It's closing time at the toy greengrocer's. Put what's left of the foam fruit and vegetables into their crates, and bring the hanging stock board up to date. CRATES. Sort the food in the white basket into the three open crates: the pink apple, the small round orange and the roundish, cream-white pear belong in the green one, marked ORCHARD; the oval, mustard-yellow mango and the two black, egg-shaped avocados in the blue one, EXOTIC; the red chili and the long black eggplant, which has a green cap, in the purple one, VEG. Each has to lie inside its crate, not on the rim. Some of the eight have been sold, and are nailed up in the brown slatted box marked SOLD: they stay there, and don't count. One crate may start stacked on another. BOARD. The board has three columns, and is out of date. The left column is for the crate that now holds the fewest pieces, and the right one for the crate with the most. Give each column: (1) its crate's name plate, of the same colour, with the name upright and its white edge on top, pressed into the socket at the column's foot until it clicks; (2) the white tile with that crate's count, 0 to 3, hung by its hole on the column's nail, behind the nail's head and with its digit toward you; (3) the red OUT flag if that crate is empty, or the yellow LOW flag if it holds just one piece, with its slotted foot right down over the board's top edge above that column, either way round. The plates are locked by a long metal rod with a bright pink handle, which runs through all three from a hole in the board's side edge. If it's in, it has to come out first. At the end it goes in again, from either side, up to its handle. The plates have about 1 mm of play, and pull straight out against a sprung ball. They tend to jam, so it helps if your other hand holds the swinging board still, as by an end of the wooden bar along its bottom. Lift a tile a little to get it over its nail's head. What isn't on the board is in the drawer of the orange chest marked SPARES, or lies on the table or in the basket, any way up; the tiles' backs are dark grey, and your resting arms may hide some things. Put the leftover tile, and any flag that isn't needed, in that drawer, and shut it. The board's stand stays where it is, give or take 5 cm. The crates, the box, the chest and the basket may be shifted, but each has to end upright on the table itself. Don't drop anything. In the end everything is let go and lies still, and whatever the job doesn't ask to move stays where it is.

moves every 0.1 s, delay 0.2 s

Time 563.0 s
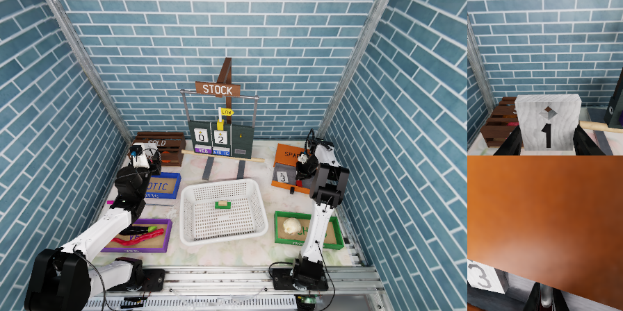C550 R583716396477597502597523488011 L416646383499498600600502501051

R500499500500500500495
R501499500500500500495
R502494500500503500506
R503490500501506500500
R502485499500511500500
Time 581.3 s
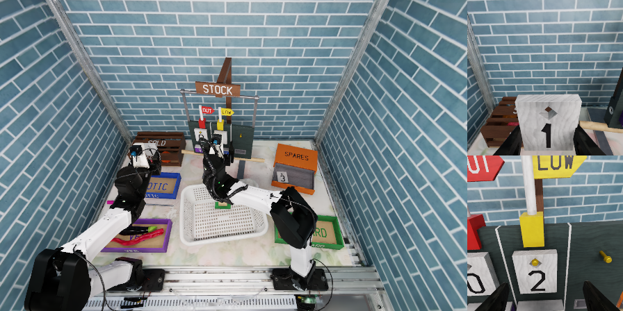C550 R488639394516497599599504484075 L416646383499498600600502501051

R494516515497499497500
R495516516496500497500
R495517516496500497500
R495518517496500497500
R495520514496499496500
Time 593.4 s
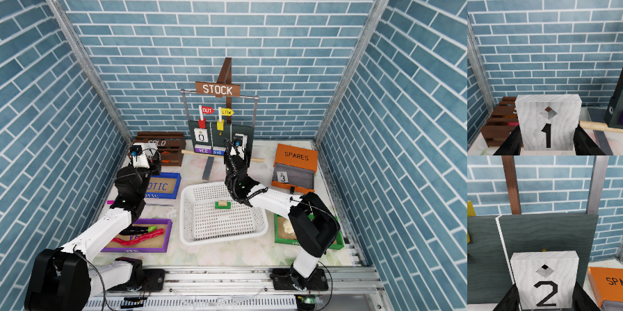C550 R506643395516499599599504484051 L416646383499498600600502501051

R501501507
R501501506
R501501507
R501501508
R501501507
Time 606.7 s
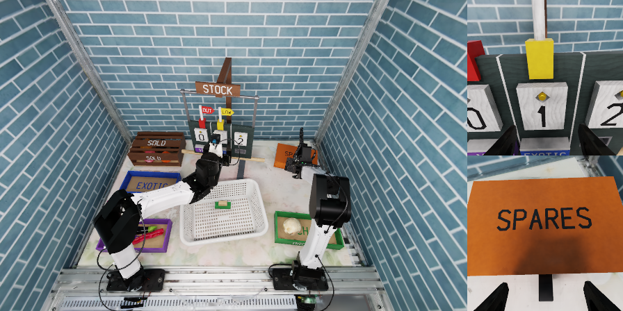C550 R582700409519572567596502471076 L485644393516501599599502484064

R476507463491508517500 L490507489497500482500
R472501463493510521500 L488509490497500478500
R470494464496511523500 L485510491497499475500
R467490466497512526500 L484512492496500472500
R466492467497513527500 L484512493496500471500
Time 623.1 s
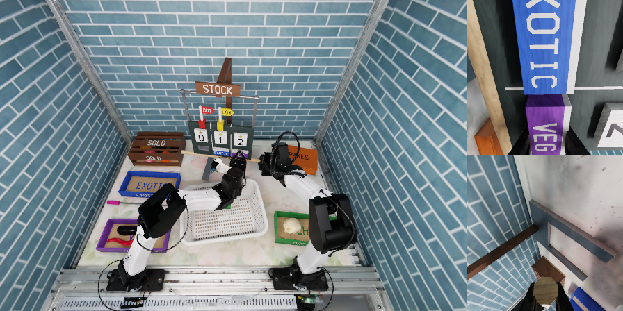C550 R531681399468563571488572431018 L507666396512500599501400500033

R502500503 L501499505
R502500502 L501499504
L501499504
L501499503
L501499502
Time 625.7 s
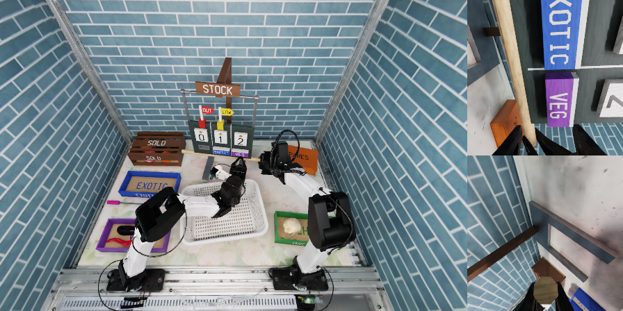C550 R531681400468564570488571430018 L506670387515502599505400501052

L452484493503498495500
L452490493501498496500
L464492494501499497500
L481490505502500496500
L496490517502501496500
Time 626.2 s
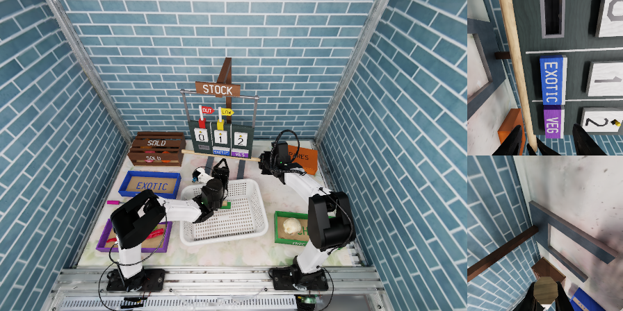C550 R531681400468564570488571430018 L487668384512502599505400501052

L501493524501501497500
L504494528
L505500522
L505504516
L504505513
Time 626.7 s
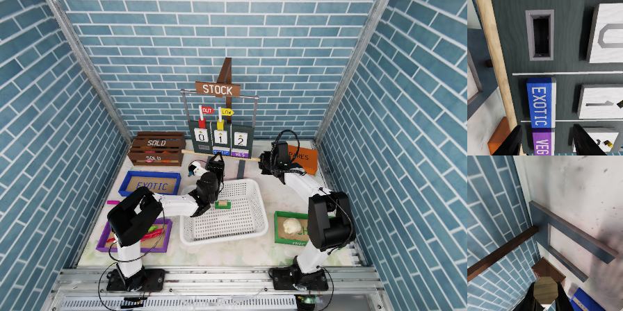C550 R531681400468564570488571430018 L484664391511499599502400499052

L503503513
L503502513
L502503511
L502503510
L502503510
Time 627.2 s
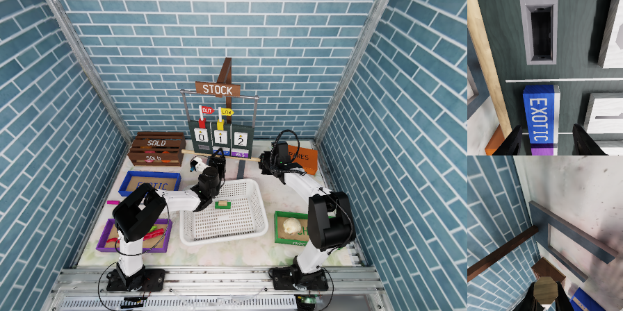C550 R531681400468564570488571430018 L486665396512499599502400499052

L502503511
L501502508
L500503505
L500503502
L500502502
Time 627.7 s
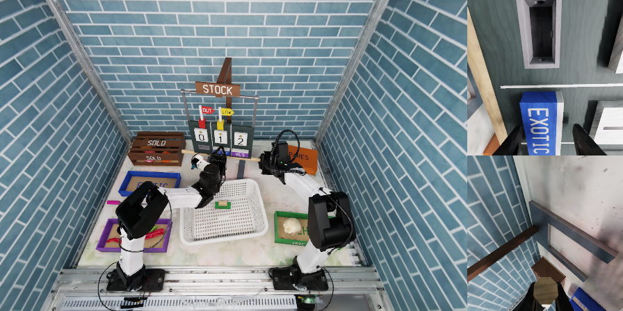C550 R531681400468564570488571430018 L486665399512499599502400499052

L500502502
L500502502
L500501502
hold
hold
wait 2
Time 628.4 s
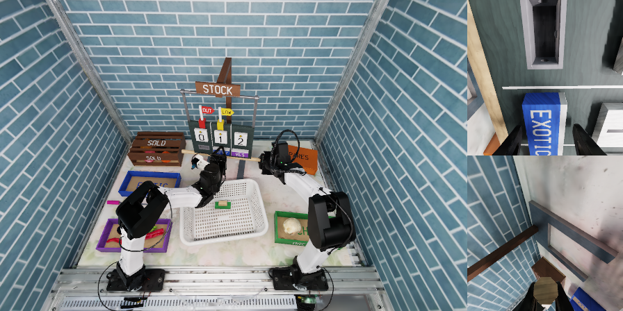C550 R531681400468564570488571430018 L486665400512500599502400500052

L500500500501500500460
L500500500501500500460
L500500500501500500466
L499499500501500500468
L499499500501500500468
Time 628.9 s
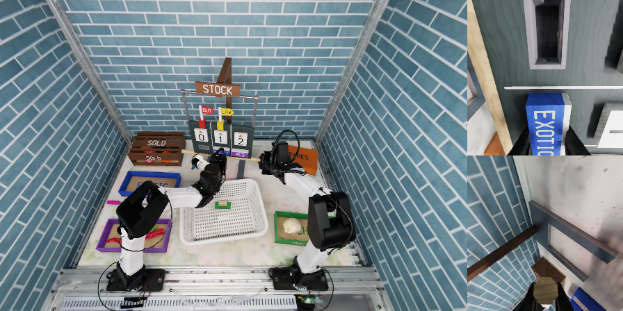C550 R531681400468564570488571430018 L486666400512501599502400501033

L500499500501500500468
L500499495
L501499491
L500500487
L499500484502500500490
L497500482
L498500480
L498500480
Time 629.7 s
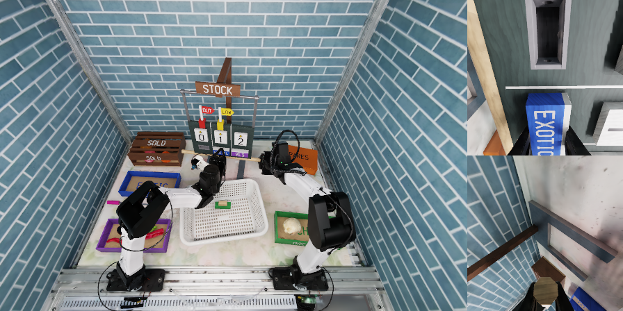C550 R531681400467564570488571430018 L486666399513499599501400499033

L498500479
L498500480
L497500481
L497499482
L496495484
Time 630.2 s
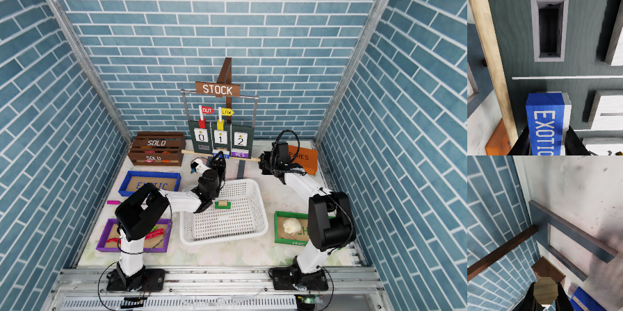C550 R531681400467564570488571430018 L486667395513498599501400498033

L496490487
L496488489
L497489491
L497490491
L497490491
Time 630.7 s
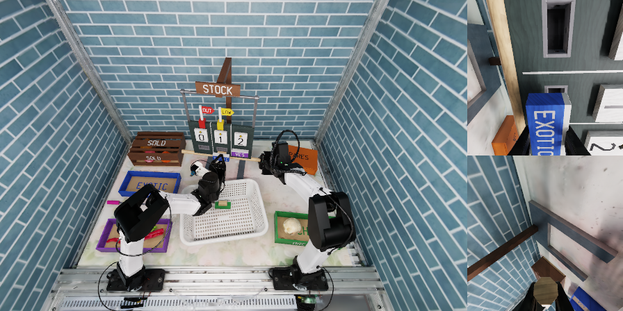C550 R531681400467564570488571430018 L486669393513500599502400499033

L497490491
L498491492
L499495495
L499502499
L499505500
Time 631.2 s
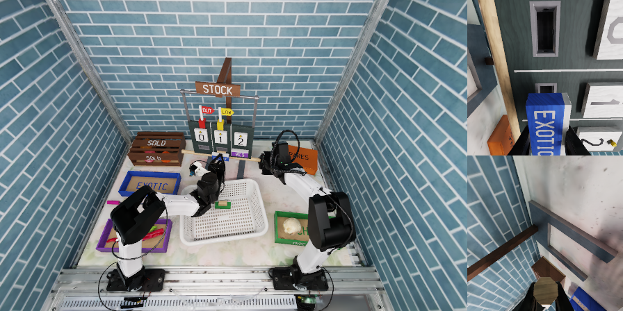C550 R531681400467564570488571430018 L485665391513498599500400498033

L500505500
L500504501
L500502501
hold
hold
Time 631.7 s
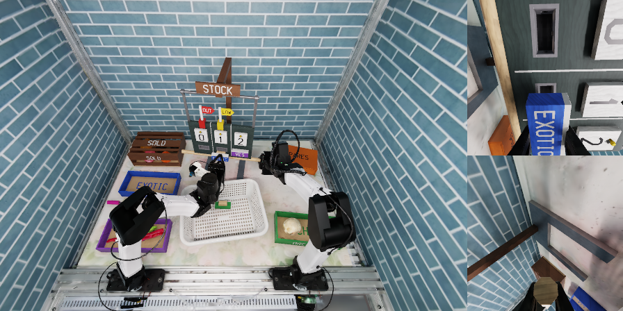C550 R531681400467564570488571430018 L485666390512498599501400498033

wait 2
L498501486
L496502471
L482500475500502499490
L469490488501504497490
L465484502503503496490
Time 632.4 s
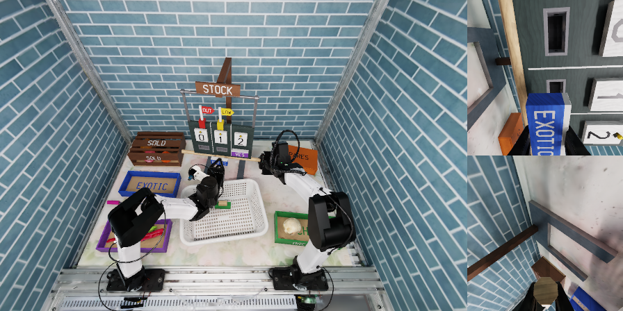C550 R531681400467564570488571430018 L484670385513502599505400502033

L461485511503501495490
L466489512502501496490
L469492511502501496490
L473490510502501496490
L486491512502502496490
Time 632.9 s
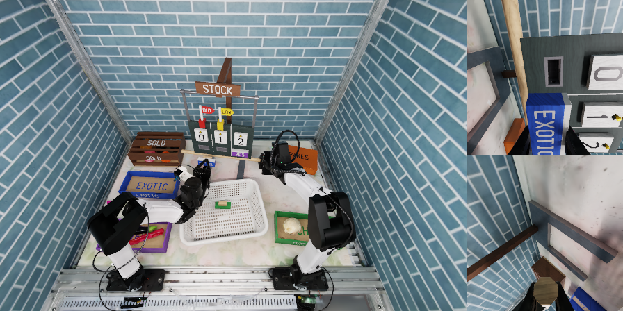C550 R531681400467564570488571430018 L469668386512503599505400502033

L497491514502503496490
L504493511502503496490
L506493514502502496490
L507494516501502497490
L506496517501502497490
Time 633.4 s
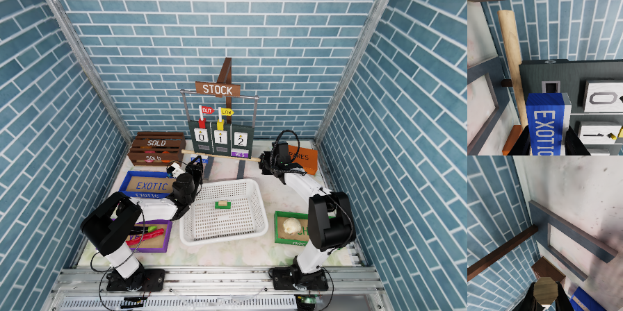C550 R531681400467564570488571430018 L463667389511502599504400502033

L504496515501501497490
L504497514501501497490
L505498515501501497490
L505497516501501497490
L504497514501501497490
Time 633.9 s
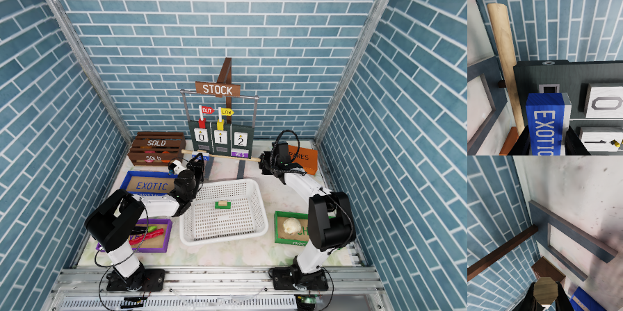C550 R531681400467564570488571430018 L463666393511502599504400501033

L503497510501502497490
L503497508501502497490
L503497507501501497490
L503497507501501497490
L503497507
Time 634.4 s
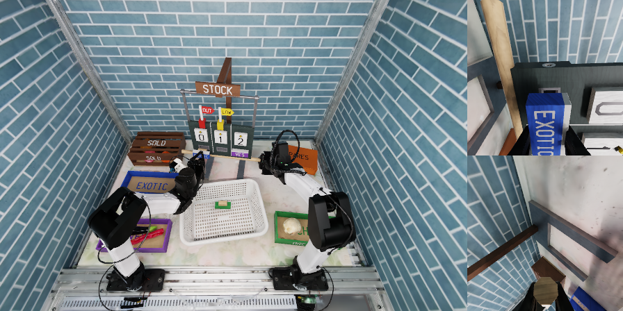C550 R531681400467564570488571430018 L464667395512502599504400501033

L502497506
L501497503
L501497501
L501498500
hold
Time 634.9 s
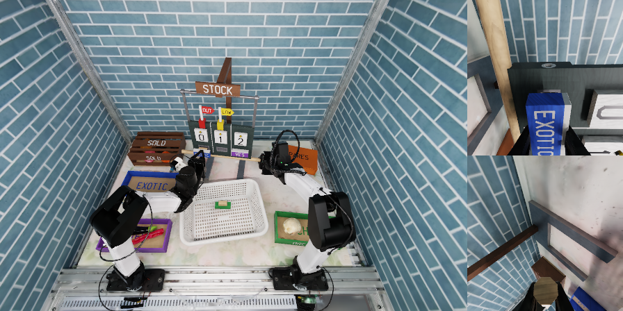C550 R531681400467564570488571430018 L464666396512501599502400501033

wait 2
R498500496
R496500491
R497501488
R497501484
R498501485
R498501488
R498501491 L501499503
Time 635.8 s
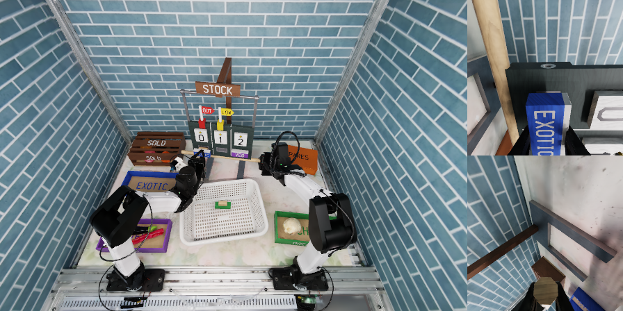C550 R531681398468563571488572431018 L465666397513501599501400501033

R498501492 L501499507
R500501496 L501499509
R502501500 L501499510
L501500507
R501500503 L501499507
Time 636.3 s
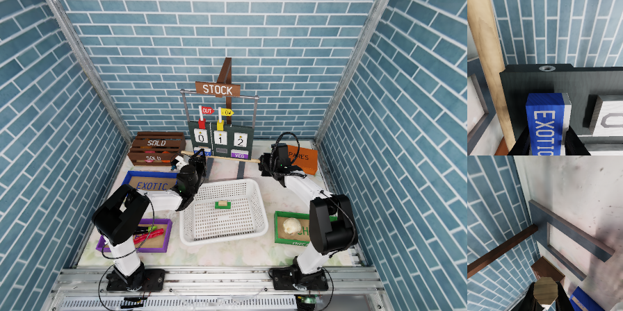C550 R531681398468563571488572431018 L465666398512500599501400500033

R501500506 L501499507
R501500508 L501499507501500501490
R500500506 L501499508
R500500503 L501499509
L501499507
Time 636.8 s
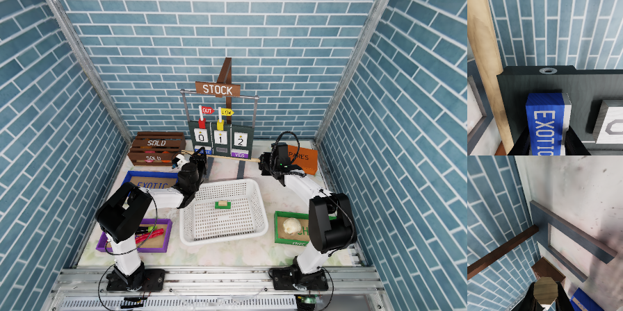C550 R531681399468563571489572432018 L465666401512500599501400500033

L501499504
L500499502
L500499502
L500499502
L500499502
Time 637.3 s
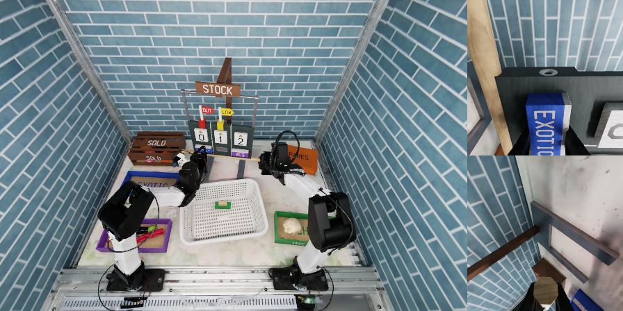C550 R531681400469563571489572431018 L466666403511500599501400500033

hold
hold
hold
hold
R499499500500500501540 L500499501500500500514
